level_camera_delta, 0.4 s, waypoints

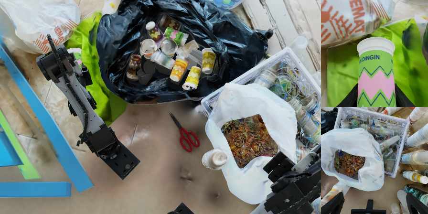R 338 1032 81, 30 89 34, 73 2 -68, 93. L -323 1454 515, -19 56 81, 97 0 24, 46. Camera 1495, 0 97 24, 100 0 0

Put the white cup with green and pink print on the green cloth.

R500500500 L501501499499500501517
